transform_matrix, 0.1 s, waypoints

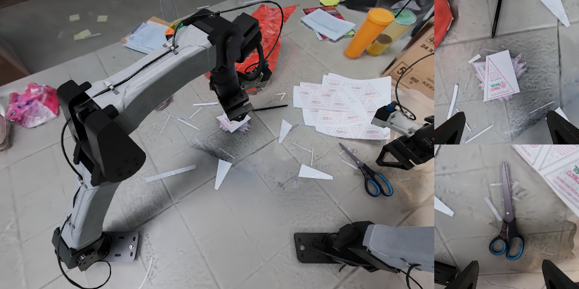R 222 -468 103, -1 0 -100, 45 -89 -1, 70. L 373 -49 121, 10 -23 -97, -91 -41 0, 91. Camera 51 -6 552, 42 1 -91, 0 -100 -1
right matrix: 0.892 0.452 -0.013 0.222 0.452 -0.892 0.005 -0.468 -0.009 -0.010 -1.000 0.103; gripper: 0.070
left matrix: 0.399 -0.911 0.104 0.373 -0.882 -0.412 -0.227 -0.049 0.250 -0.001 -0.968 0.121; gripper: 0.091

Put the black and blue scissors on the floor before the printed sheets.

right matrix: 0.894 0.447 -0.015 0.223 0.447 -0.894 0.012 -0.467 -0.008 -0.017 -1.000 0.105
left matrix: 0.406 -0.909 0.095 0.373 -0.882 -0.417 -0.221 -0.048 0.241 0.006 -0.971 0.117; gripper: 0.092
